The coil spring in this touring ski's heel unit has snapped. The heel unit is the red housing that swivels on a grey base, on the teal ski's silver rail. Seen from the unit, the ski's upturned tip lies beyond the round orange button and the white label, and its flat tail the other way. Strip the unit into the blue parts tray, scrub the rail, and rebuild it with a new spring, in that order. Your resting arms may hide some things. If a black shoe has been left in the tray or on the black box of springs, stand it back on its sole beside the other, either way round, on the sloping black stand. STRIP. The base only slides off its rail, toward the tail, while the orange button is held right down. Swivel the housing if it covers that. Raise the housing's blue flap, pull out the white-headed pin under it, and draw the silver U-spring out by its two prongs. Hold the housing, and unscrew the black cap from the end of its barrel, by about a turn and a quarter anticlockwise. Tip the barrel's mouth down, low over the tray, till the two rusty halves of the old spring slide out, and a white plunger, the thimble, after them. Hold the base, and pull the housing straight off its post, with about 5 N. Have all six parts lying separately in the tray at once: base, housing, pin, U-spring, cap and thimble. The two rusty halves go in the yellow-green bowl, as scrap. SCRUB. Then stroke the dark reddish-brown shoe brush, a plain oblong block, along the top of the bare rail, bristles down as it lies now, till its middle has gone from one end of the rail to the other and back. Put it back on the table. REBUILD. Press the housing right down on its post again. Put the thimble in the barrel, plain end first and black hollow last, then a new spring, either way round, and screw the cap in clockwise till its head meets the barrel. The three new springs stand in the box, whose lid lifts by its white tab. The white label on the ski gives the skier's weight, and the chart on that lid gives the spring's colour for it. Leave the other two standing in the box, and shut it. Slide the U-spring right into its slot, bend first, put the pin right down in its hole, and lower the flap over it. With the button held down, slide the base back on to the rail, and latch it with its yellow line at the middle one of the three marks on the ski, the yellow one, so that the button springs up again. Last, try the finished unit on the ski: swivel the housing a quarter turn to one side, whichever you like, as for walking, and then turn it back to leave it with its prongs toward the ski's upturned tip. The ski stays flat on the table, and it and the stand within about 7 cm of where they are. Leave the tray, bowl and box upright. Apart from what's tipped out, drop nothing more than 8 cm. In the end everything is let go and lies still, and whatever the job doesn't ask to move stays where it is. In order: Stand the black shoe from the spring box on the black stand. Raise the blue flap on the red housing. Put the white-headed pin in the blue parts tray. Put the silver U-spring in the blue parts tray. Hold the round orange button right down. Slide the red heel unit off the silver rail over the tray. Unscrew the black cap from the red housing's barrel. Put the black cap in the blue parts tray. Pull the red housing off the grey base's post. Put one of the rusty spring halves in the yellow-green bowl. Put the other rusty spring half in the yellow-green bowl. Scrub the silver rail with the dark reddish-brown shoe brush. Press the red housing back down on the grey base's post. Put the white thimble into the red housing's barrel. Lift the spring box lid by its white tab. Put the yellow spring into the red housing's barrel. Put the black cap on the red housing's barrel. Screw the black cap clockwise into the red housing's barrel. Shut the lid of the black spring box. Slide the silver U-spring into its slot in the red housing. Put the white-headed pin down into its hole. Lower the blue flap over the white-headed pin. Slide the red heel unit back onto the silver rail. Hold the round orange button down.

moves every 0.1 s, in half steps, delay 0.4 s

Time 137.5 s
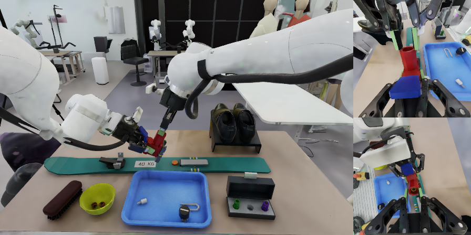C528 R487604412459591497518511598030e584524318 L479623411581559503504500400045e413518311

R539452468509478494518
R542480434516456489518
R534524410519448486516
R528540411521448485508
R525552414520446487500
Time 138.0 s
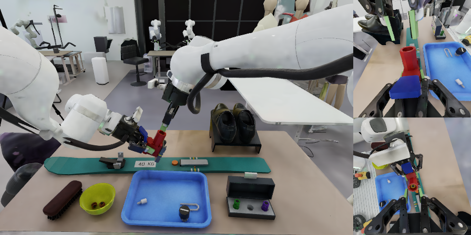C528 R491598411460592497515509598031e586522315 L479623411581559503504500400045e413518311

R524554415519446486500
R524552415516444486500
R520554418514444485500
R519556415511444486500
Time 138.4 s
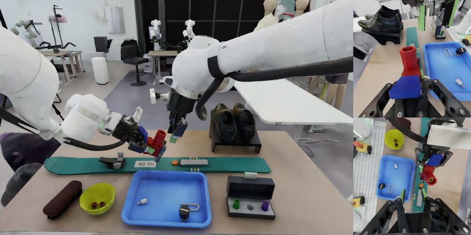C528 R497602394471596497477496597049e589515303 L479623411581559503504500400045e413518311

R520554418511444486500
R521552419510444485500
R521552419510444485500
R520552418507444485500
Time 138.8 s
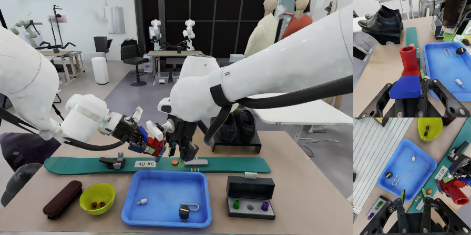C528 R502614376483598497438491578049e589511293 L479623411581559503504500400045e413518311

R521552416504444486500
R514528452503468492500
R502506489501494498500
R501494510
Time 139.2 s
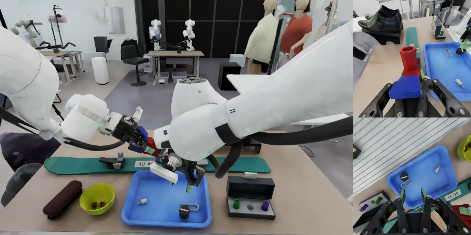C528 R506625358495600499410496544049e590509286 L479623411581559503504500400045e413518311

hold
hold
hold
hold
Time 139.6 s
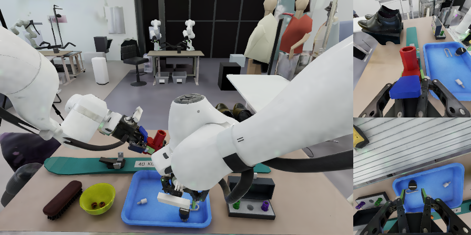C528 R508630350500600500404500527049e590509282 L479623411581559503504500400045e413518311

hold
R500528500
R500556500
R502564501
R501546503
R502514504
R502504501
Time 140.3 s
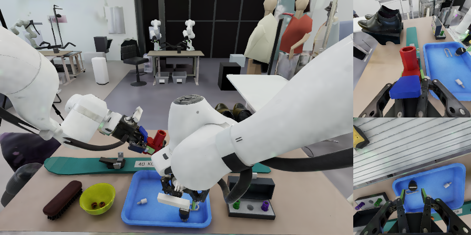C528 R508633349500600499404500527049e589509284 L479623411581559503504500400045e413518311

R502502501500502500460
R502502501500502500460
R502502501500500500460
R502500501502500501463
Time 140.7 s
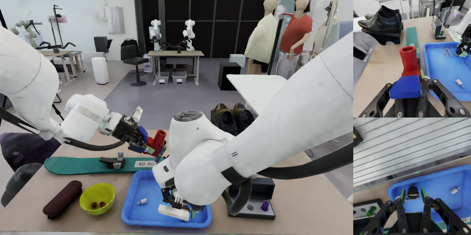C528 R508641349500600499404500527049e587511290 L479623411581559503504500400045e413518311

R502500501503500499467
R502500501501500498467
R503500499500500500467
hold
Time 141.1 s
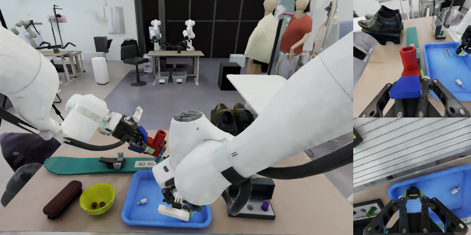C528 R508641349500600499404500527034e587511290 L479623411581559503504500400045e413518311

hold
hold
hold
R500474500
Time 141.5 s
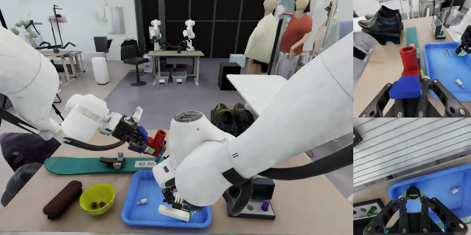C528 R508641350500600500404500527034e587511290 L479623411581559503504500400045e413518311

R499448502
R494418525498510506490
R490412546497518512490
R488422571496520517490
R486430574496518517490
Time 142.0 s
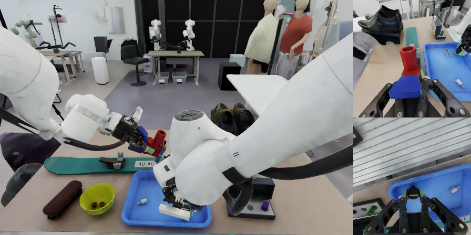C528 R508639350500600500404499527034e588510288 L479623411581559503504500400045e413518311

R482434576495518516490
R481436578495520516490
R481440585495520516490
R479440584495518516490
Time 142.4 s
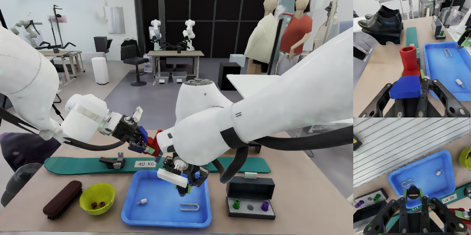C528 R507622361490600500408491539034e591509284 L479623411581559503504500400045e413518311

R478442583492518516490
R477444587492518516490
R476448589492518516490
R473450590492518516490
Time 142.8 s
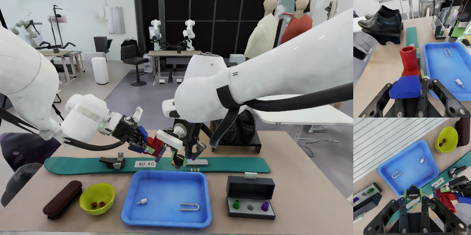C528 R503609377479598500417482552034e591510290 L479623411581559503504500400045e413518311

R470458590489518517490
R468464594489518517490
R465500566492512512490
R464530534496508507490
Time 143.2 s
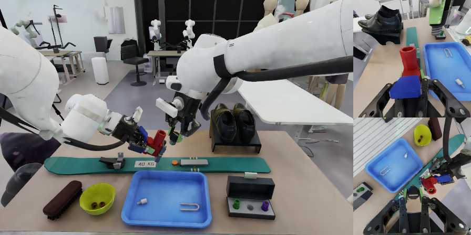C528 R499598396467595500428475564034e590513300 L479623411581559503504500400045e413518311

R475528505
R491504503
R506490502
R503494499
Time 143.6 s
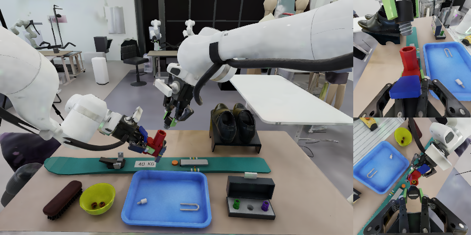C528 R493595411458591498438473573034e588519313 L479623411581559503504500400045e413518311

hold
hold
R494508501500498500490
R493518500
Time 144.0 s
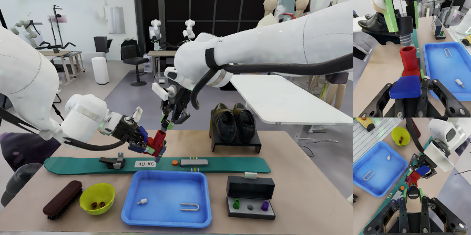C528 R491597412457590499439472574034e587521314 L479623411581559503504500400045e413518311

R490522501
R491518503
R494508501481536500490
R497504501463574498490
R497502501459584497490
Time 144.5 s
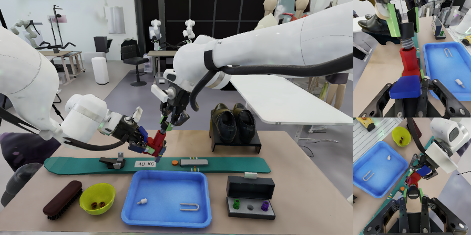C528 R490599411457590498438473574034e586521315 L479623411581559503504500400045e413518311

R498500499462584497490
R498500499459586497490
R499500497459586497490
R499500497459584497490
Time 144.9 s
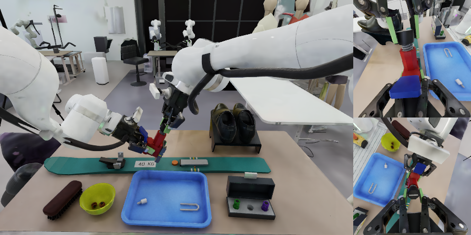C528 R490601412457590497469488594034e585522316 L479623411581559503504500400045e413518311

R499500497460584496490
R499500497460586496490
R498500496459586497490
R498500496459584497490
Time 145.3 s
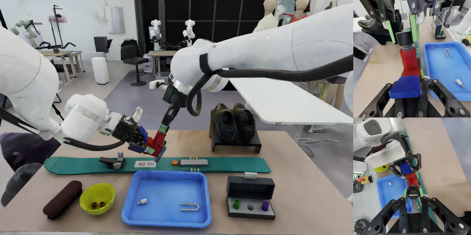C528 R489601412457590497532518593034e583522315 L479623411581559503504500400045e413518311

R498500496459584497490
R498500496459586497490
R498500496459586497490
R498500496459584497490
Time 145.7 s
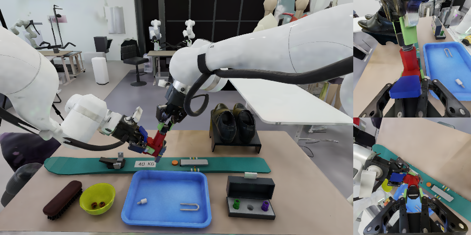C528 R489601412457590498580539545034e582522314 L479623411581559503504500400045e413518311

R498500496459584497490
R498500496459584497490
R495500497459584497490
R495500497459586497490
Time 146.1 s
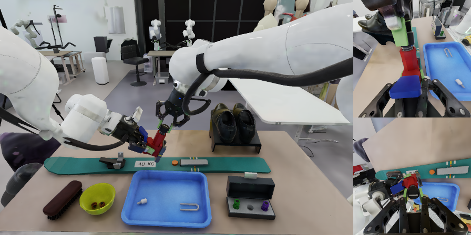C528 R489602412457590498588541474034e580522314 L479623411581559503504500400045e413518311

R495500497459586497490
R495500497461584498490
R495500497461584498490
R495502497459586497490
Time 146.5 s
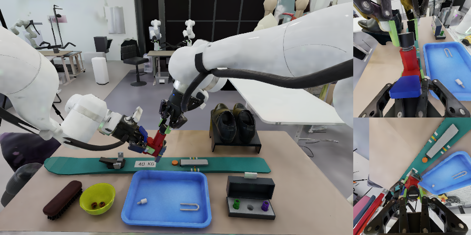C528 R489602412457590497551522417034e579522313 L479623411581559503504500400045e413518311

R497500498459586497490
R497500498477548499490
R497500498496510500490
R497500498502498501521
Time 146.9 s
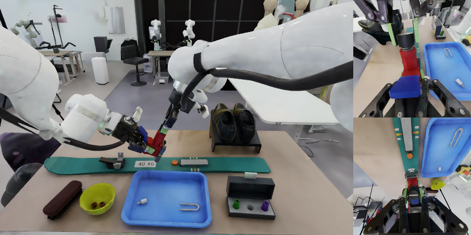C528 R489602412457590497489492401034e578522312 L479623411581559504504500400045e413518311

R497498498502498501521
R497498498504488500521
R498498499509480501515
R503500502527444503507
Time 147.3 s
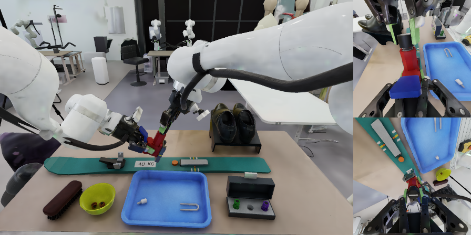C528 R489602412458591497461479410034e577522312 L479623411581559503504500400045e413518311

R502500504544410502500
R503500502546402503500
R502500501528440501500
R502500501529438502500
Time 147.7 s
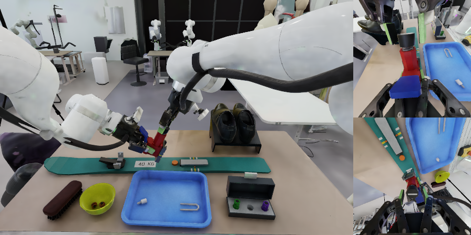C528 R488602411457590497475485404055e577522312 L479623411581559503504500400045e413518311

R500500500541412503500
R501500503544404505500
R505500503527442503500
R501500503529440502500
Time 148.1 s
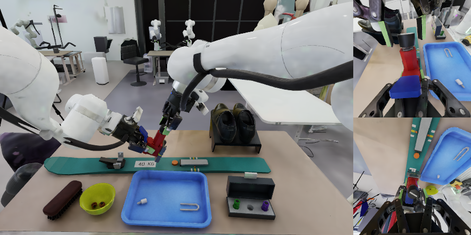C528 R489602411458591497532512406055e579522313 L479623411581559503504500400045e413518311

R498500499544412502500
R502500501546404503500
R508502503527442503500
R503500502528440501500
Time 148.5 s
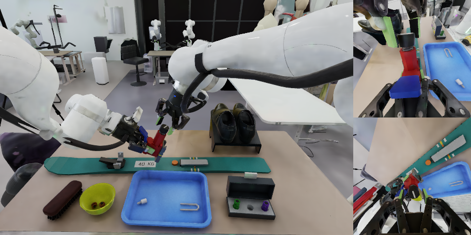C528 R489602411457590497575534444055e580522313 L479623411581559503504500400045e413518311

R498500499541412503500
R497500501546406503500
R504502505527442503500
R503502502528440501500
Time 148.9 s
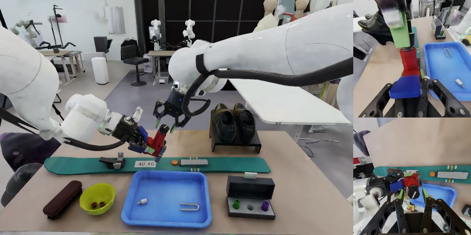C528 R489602412457590497590543503055e581522314 L479623411581559503504500400045e413518311

R500500500541412503500
R499498502544406505500
R504502505527442503500
R502502504529440502500
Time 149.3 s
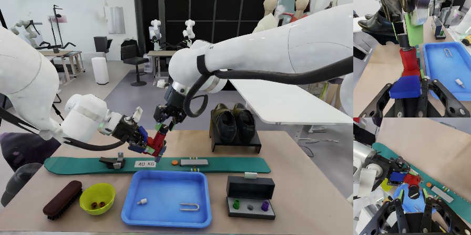C528 R489602411458591497571535561055e582522315 L479623411581559503504500400045e413518311

R500500500544412502500
R500500500546404503500
R504502500527440503500
R502500504527440503500
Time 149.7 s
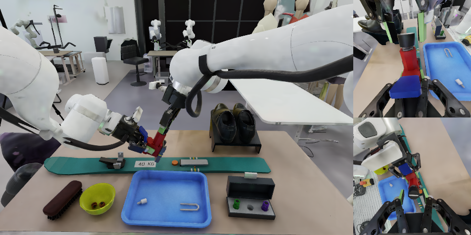C528 R489602411457590497524514596055e584522315 L479623411581559503504500400045e413518311

R499500502541412503500
R499500502546404503500
R502500504527442503500
R502500501527440503500
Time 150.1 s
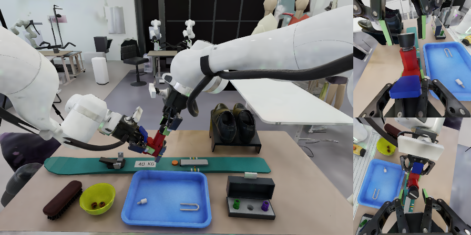C528 R489602411457590498468488594055e585522316 L479623411581559503504500400045e413518311

R500500500521456501500
R500500500506486502500
hold
hold
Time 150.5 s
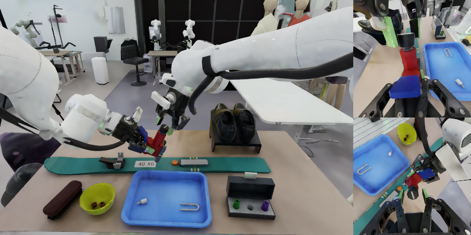C528 R489602411457590497424466556055e586523317 L479623411581559503504500400045e413518311

hold
hold
hold
hold
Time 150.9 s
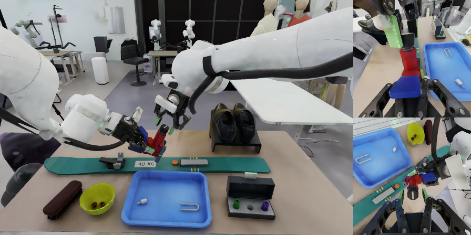C528 R489602411457590497418463544055e587523318 L479623411581559503504500400045e413518311

R500500500503498499500
hold
R501500498503500499460
R503500499501500498460
R501500498500500500460
R500500500500500500460
R500500500500500500465
R500500500500500500467
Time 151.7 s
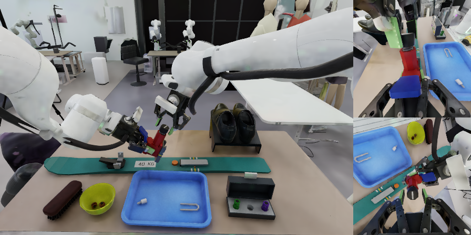C528 R489602411457590498418462543049e587523318 L479623411581559503504500400045e413518311

R500500500484538499467
R498500499465574499467
R498502499462584497490
R500502500462582497490
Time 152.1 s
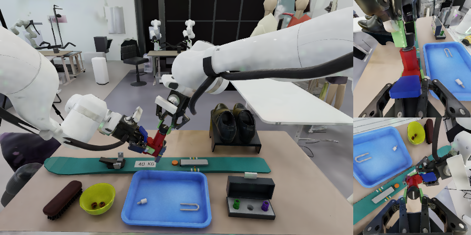C528 R489602411457590498418462543034e587522317 L479623411581559503504500400045e413518311

R500502500462582497490
R500500500461584498490
R500500500461584498490
R501502498461584498490
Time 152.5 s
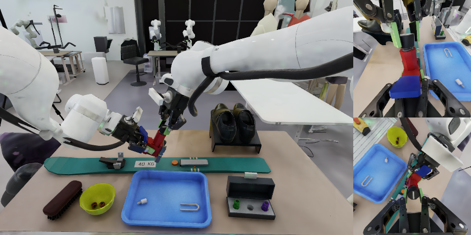C528 R489602411457590498451479585034e586522317 L479623411581559503504500400045e413518311

R499502497459582497490
R499502497460582496490
R499502497460582496490
R499502497461584498490
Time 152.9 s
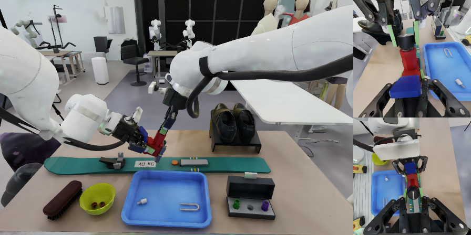C528 R488603412457590498512508599034e584522316 L479623411581559503504500400045e413518311

R499502497461584498490
R499502494461582498490
R499500494459582497490
R499500494459582497490
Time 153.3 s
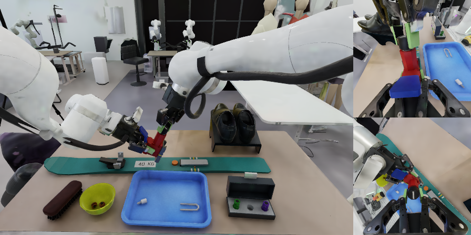C528 R488603412457590499567533566034e582522315 L479623411581559503504500400045e413518311

R497500493459582497490
R496500495459584497490
R497500493460582500490
R497500493461582498490
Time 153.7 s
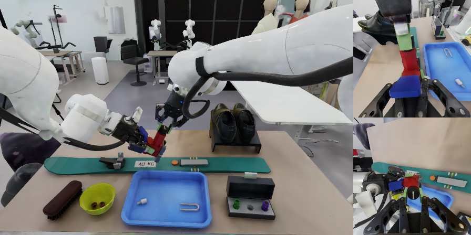C528 R489603412457590499590543502034e581522314 L479623411581559503504500400045e413518311

R497500493459582497490
R495500492459582497490
R494498494462576500490
R494498494465572499490
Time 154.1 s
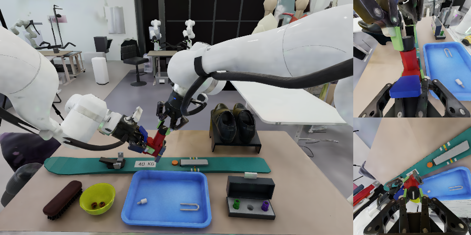C528 R489604412457590499570533437034e580522314 L479623411581559503504500400045e413518311

R494498494469560499490
R494498494477550499490
R494498494477546499490
R493498496477548499490
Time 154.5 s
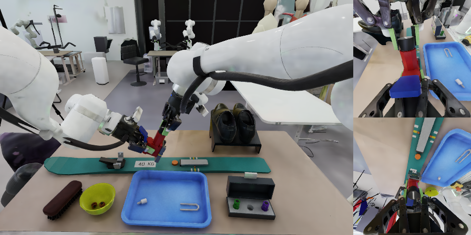C528 R489604412458591499520508402034e578522313 L479623411581559503504500400045e413518311

R495498497476548501490
R495498497477548499490
R495498497486528500490
R495498497496508500490
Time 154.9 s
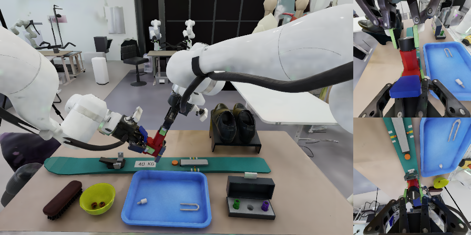C528 R489604412458591499481490402034e577522312 L479623411581559503504500400045e413518311

R495498497499500502517
R495498497499500502517
R495498497499500502517
R498500499500500500511
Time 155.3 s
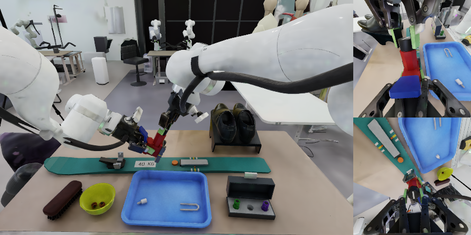C528 R488604412458591498457479412034e577522312 L479623411581559503504500400045e413518311

hold
hold
hold
R516468501
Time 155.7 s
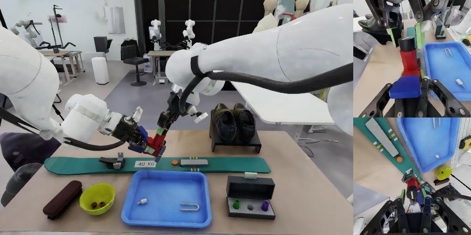C528 R488604411457590498458478412049e577522312 L479623411581559504504500400045e413518311

R532434502
R570436483503494492460 L504506500500502526490
R595466466504488486460 L512512500500502555490
R604512453506486483460 L521508504501500569490
R601524451508484484461 L519508500500500567490
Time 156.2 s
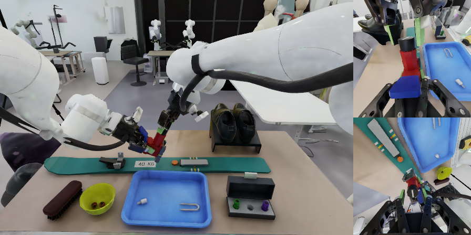C528 R489600412457590498457478412051e578521311 L479623411581559503504500400045e413518311

R603536447506484483470 L500518504499500568490
R599538449506486483479 L503512509499500568490
R601540451506486483487 L513510506499500568490
R599538449505484484500 L509512508499500568490
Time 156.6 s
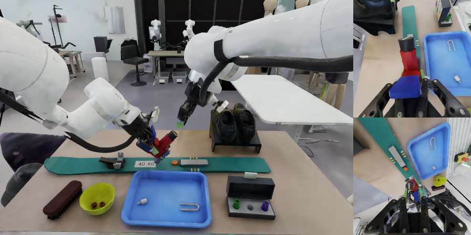C528 R508595405466594498463485408026e587515302 L483625410555584503502501400045e417517308

R599540449505484484500 L502520511500500559490
R598540451505484484500 L502528508499500549490
R596542450505484484500 L496520509500500526490
R597540448504484483500 L499502509502500508490
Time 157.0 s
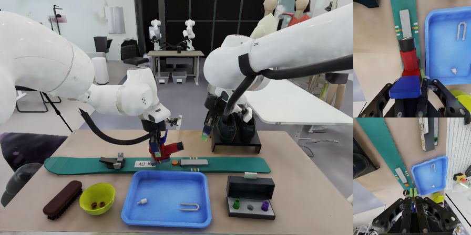C528 R529603394479598498473493404000e595510292 L484629410509600501501501400045e427521310

R601538451504484483500 L497490505
R599536449504484483500 L497496501
R556522472504490491500
R517506492
